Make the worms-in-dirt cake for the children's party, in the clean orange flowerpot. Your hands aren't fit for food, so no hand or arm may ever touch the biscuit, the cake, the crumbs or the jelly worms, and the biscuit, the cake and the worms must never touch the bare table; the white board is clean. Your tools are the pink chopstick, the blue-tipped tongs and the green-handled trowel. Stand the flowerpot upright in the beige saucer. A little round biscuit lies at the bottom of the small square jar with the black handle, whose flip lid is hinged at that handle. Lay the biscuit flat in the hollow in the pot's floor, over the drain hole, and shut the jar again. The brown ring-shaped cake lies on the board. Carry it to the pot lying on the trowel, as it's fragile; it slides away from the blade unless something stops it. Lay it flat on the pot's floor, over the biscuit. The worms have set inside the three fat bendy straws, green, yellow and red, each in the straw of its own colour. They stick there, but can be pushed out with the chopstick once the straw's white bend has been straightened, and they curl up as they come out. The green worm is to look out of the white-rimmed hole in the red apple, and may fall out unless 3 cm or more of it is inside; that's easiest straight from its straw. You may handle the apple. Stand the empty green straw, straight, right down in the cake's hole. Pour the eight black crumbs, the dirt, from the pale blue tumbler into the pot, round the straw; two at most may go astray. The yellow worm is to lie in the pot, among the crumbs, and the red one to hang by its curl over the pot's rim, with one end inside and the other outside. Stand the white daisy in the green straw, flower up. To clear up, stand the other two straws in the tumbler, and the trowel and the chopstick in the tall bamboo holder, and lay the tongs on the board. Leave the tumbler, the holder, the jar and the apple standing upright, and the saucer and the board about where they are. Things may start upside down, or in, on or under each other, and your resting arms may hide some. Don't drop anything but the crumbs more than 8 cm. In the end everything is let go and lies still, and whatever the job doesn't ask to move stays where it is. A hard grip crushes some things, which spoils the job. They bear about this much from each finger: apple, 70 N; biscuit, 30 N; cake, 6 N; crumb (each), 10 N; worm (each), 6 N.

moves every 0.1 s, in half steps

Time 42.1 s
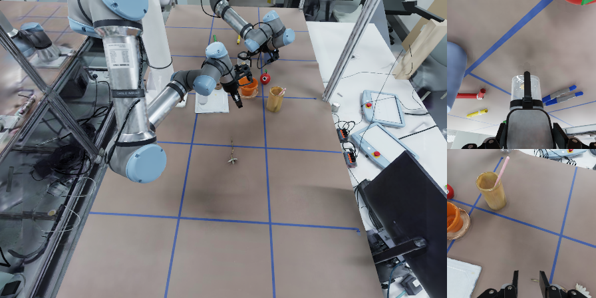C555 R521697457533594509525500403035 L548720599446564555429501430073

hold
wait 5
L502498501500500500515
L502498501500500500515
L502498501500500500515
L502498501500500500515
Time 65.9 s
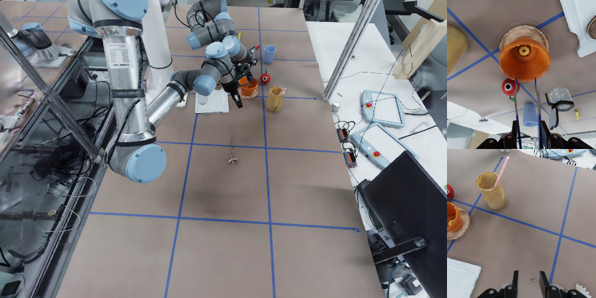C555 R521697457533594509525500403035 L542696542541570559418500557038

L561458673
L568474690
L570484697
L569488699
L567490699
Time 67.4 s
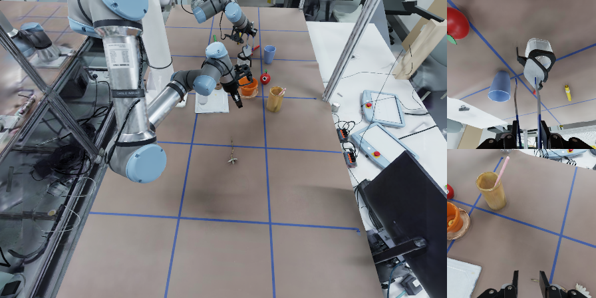C555 R521697457533594509525500403035 L546690602541570559418500557038

L483500518
L490500509
L494500504
hold
hold
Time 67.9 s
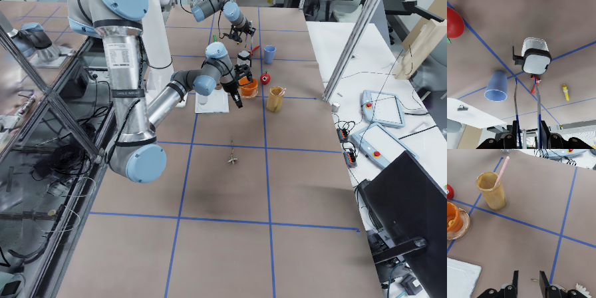C555 R521697457533594509525500403035 L544690604541570559418500557038

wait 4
L489512477490498505500
L478522454478496509500
L457540415460492518500
L442552387445490525500
L428564359434488532500
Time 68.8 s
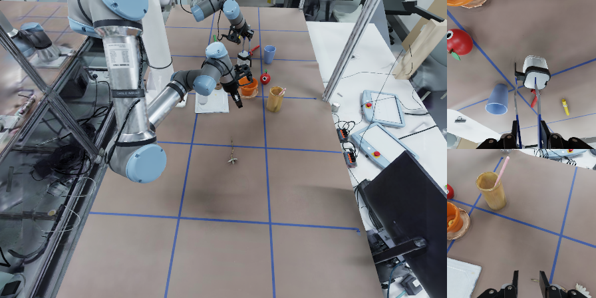C555 R521697457533594509525500403035 L539695596535580550416502554038

L419570343426486536500
L414574331421486539500
L410574325419486540500
L408576325416486541500
L408576325416486541500
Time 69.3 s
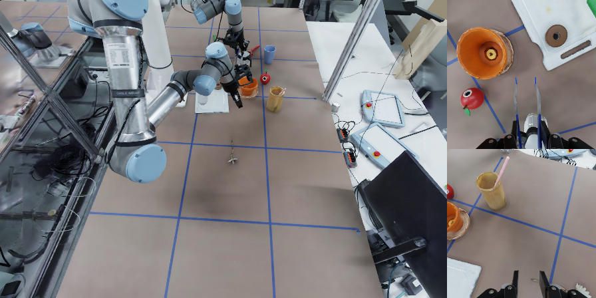C555 R521697457533594509525500403035 L526706570515598515412506546038

L407574327416486541500
L407574327416486541500
L403574327415486543500
L403574327415486543500
L402574331415486543500
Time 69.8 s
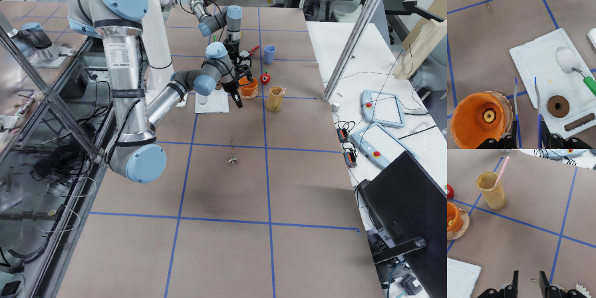C555 R521697457533594509525500403035 L513718543495595471407506536038

L403574333416488541500
L414580356428490537500
L426588377438492532500
L446588412454494524500
L463588441469496517500
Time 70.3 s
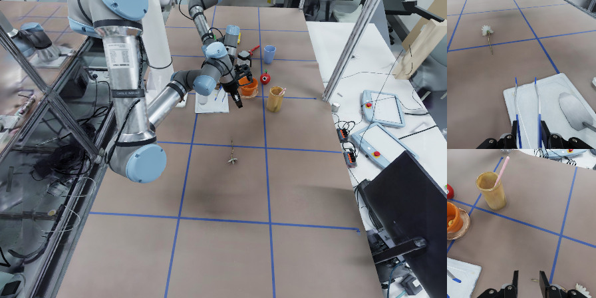C555 R521697457533594509525500403035 L501730522482577439404501530038

L476582466482498511500
L487578483490498505500
L492574491
L498570495
L499552497
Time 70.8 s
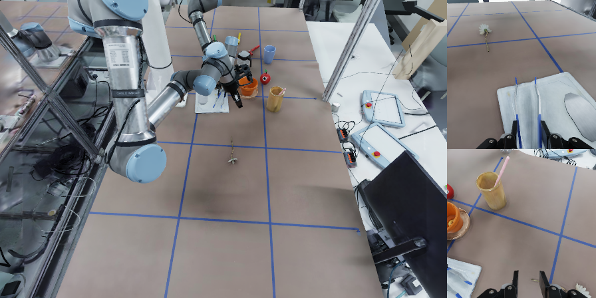C555 R521697457533594509525500403035 L499742519480573434404499529038

L499534497
L499520497
L501510498
L501504498
hold
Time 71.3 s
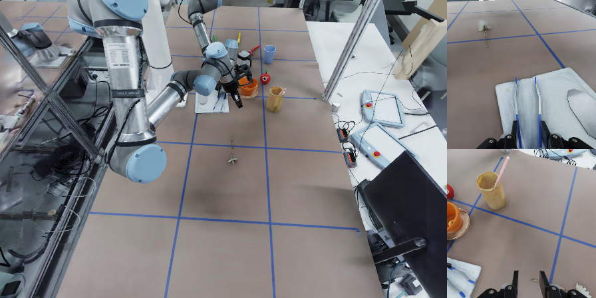C555 R521697457533594509525500403035 L499745519480572434404500528038

hold
hold
hold
hold
L500500500500500500522
L500500500500500500522
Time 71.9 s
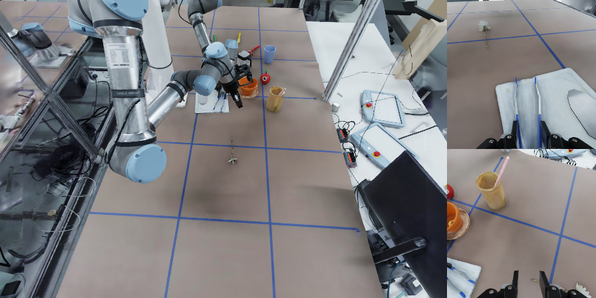C555 R521697457533594509525500403035 L499745519480572434404500529038

L500500500500500500522
L500500500500500500522
L500500500500500500508
hold
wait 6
R521494513494486504500 L501482504
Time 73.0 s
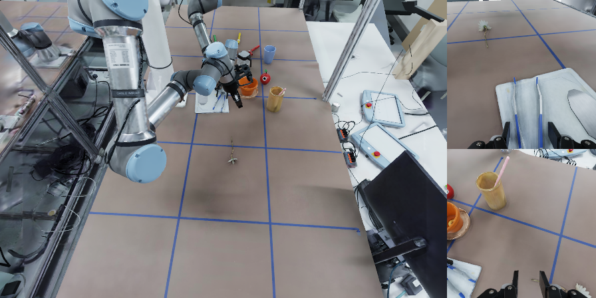C555 R521697457533594509525500403035 L499745519480572434404500529060

R542488527487470508500 L503464510
R574480544478448514500 L504430518
R597474561473430516500 L508402526
R615468571468416519500 L491384544502494501500
R626464577465410522500 L474372557504490499500
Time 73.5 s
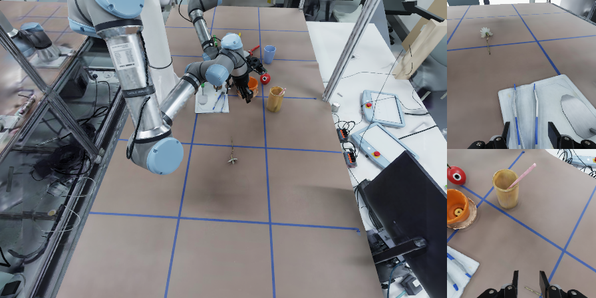C555 R532695464525597506551492414035 L499735522480572434404499528060

R631460581465406522500 L435388579511478499493
R633458582464404524500 L404406596515468499493
R635458582464404524500 L372428608520460498489
R635456582464404524500 L355444615522456497489
R635456582462404523500 L358476606520458496492
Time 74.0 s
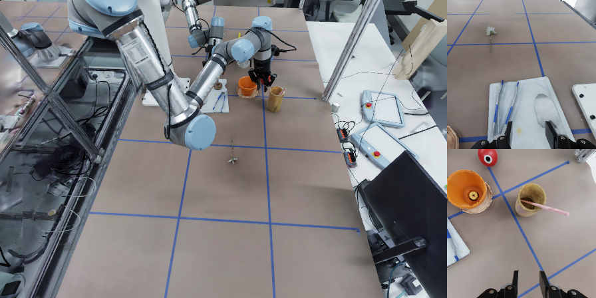C555 R552690476513599496586487451035 L484722535491578438401498512051

R635456582462404523500 L369504592518460496493
R635458582462404523500 L405530561514470496500
R635460580462404525500 L438548534509480499500
R624494570465410522500 L465542516504490499500
R613526558468418521500 L482530504
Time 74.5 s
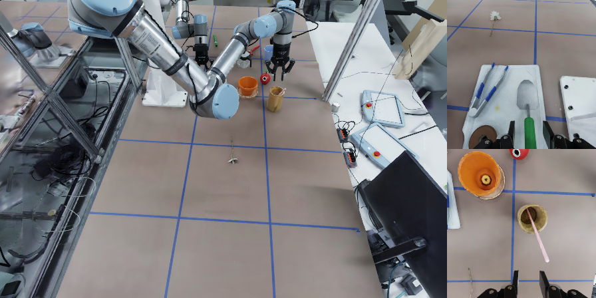C555 R572685488506598481600494500035 L471726544501582442400499498046

R583554537478442516500 L491520501
R554574521486462510500 L496510501
R530562512492478506500 L497506501
R515544505497488503500
R507526504497494501500
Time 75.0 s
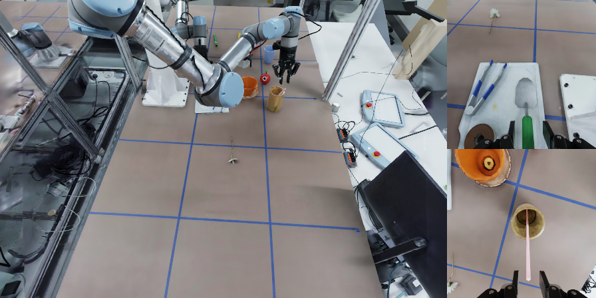C555 R580693491505597475598500521035 L470728544501582443400499497046

R503512503
R501506503
R501502504
hold
hold
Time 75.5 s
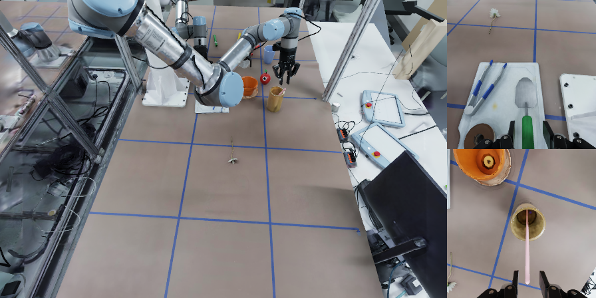C555 R580695491505596474598500521035 L470728544501582442400499497046

hold
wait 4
R501516492502506501500 L501516492
R501532485502510501500 L501532485
R502546482502510501500 L502550482
R501556477500510500500 L500562481
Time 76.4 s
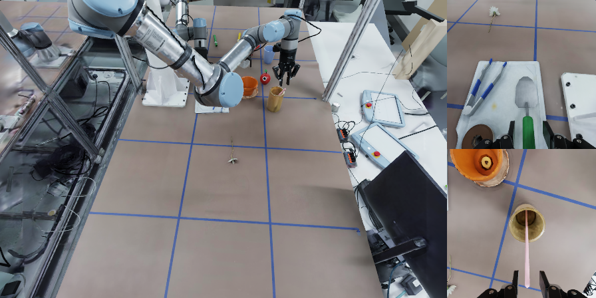C555 R581697491505597475598500519035 L470731543501582443400499497046

R501558477500508500500 L499564485
R500558481 L499560489
R501544484 L498544493
R500530487 L499530496
R501520492 L499518497
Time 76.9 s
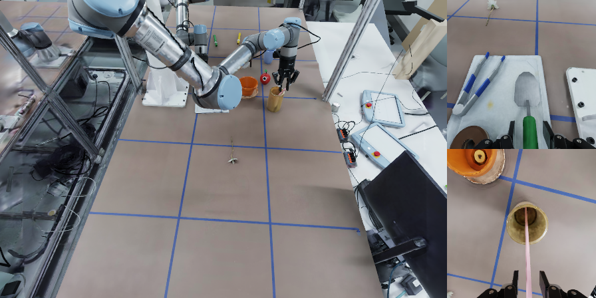C555 R581704489504597475599500517035 L470739541501582443400499497046

R500512494 L499510497
R499508496500500500465 L498504499501500498460
R499506496500500500465 L498502499501500498460
R499504496500500500465 L500500500500500500460
R499502496
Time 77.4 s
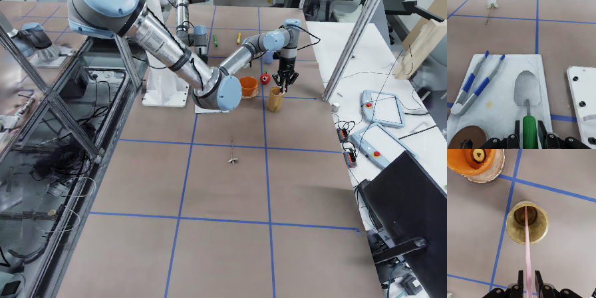C555 R581705488504597475599500517021 L470740541501582443400500497031

R499502497500500500479 L500500500500500500470
R500500500500500500493 L500500500500500500479
R500500500500500500493 L501500498500500500479
R500500500500500500493 L501500498500500500479
L501500498
L502500501
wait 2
R501480490
R503462480
R505428460
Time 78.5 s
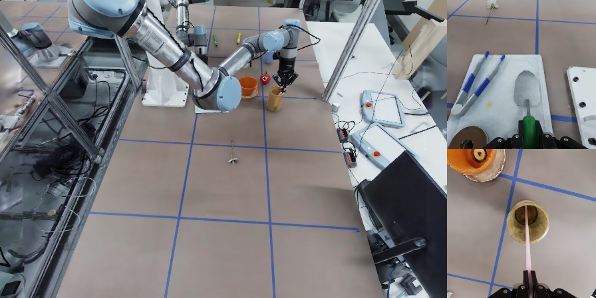C555 R581704487504597475599500517007 L470739541501582443400500497021

R511396443
R513374431
R514360422
R504354427500498500493
R491350434
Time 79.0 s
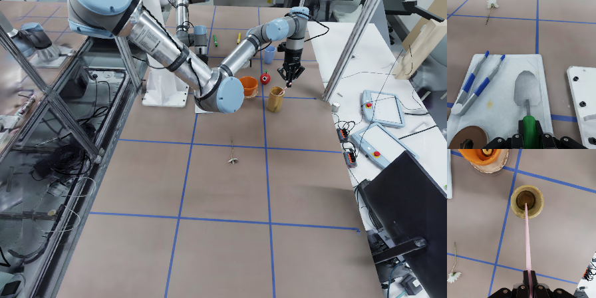C555 R582686477504597475599500517007 L470740541501582443400500497021

R446382484500490500493
R407416531500484500493
R370448576500478500493 L498480499
R348472604500476500493 L500460500
R334486621500474500493 L503436516
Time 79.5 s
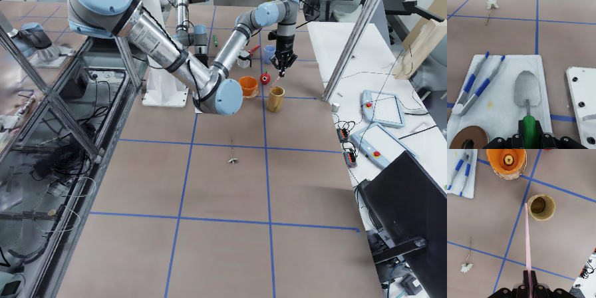C555 R569674482506597475597500525007 L470738541501582443400500497021

R327492627500474500493 L507416530500496500490
R327494629500474500493 L516428565502492501490
R326494631500474500493 L523442594504490501490
R326494631500472500493 L529466618504486501490
R325492634500472500493 L532482634504484499490
